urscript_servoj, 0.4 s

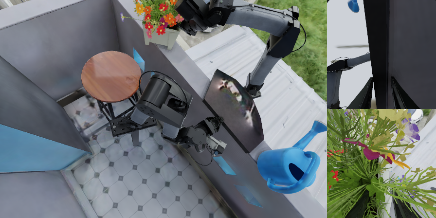R joints 58 107 103 -56 39 82, 325 17 245, 73 0 -68, -38 -83 -41, 43. L joints -132 101 19 75 -54 85, -118 -32 134, 23 -97 -7, -1 7 -100, 39. Camera -199 342 769, 28 -23 -93, -30 -94 15
servoj([1.0118, 1.8680, 1.7910, -0.9725, 0.6721, 1.4274]) # right
rq_move(136) # right
servoj([-2.2961, 1.7559, 0.3334, 1.3003, -0.9512, 1.4829]) # left
rq_move(147) # left

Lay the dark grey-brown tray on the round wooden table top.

rq_move(134) # right
servoj([-2.2921, 1.7526, 0.3464, 1.3063, -0.9440, 1.4861]) # left
rq_move(191) # left
